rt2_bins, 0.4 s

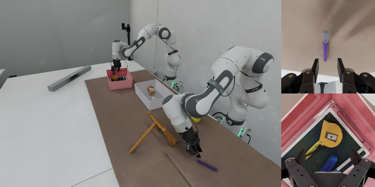R 606 -587 97, 9 -12 -99, -80 -60 0, 88. L 516 537 63, -34 50 -80, -84 -54 1, 37. Camera 1005 826 727, -38 -76 -53, -90 44 0

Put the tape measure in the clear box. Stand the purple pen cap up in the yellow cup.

0 131 121 118 127 127 120 0 128 128 127 129 129 126 146
